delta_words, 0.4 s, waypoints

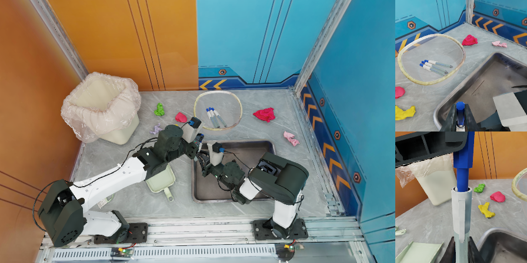R -14 780 401, -70 4 71, 69 30 66, 14. L -7 684 421, 63 44 63, 71 0 -71, 10. Camera 912, -2 84 55, 100 2 0

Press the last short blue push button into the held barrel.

R up 5 tipaway 1 tipleft 1 close 14 L left 4 down 15 near 3 tipnear 1 tipleft 1 close 10
